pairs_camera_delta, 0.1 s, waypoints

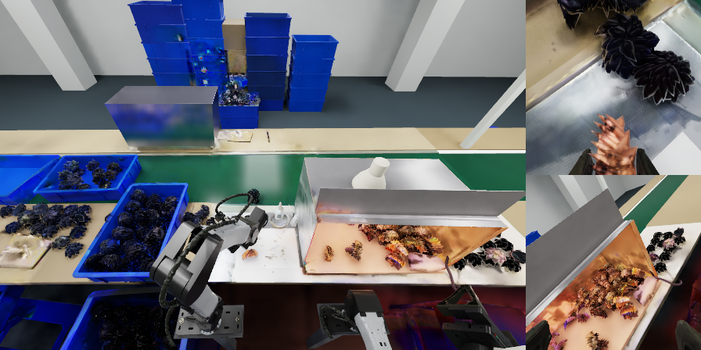R 406 253 369, 67 -38 64, 60 79 -15, 93. L -137 251 814, -50 26 83, 63 -54 55, 35. Camera 805, 1 -71 -71

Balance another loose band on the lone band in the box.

R: position x=+0 y=+0 z=+0 rotation rx=+0.1 ry=+0.4 rz=+0.3 | L: position x=+50 y=-3 z=-54 rotation rx=+2.4 ry=+4.0 rz=+9.1 grip=-23
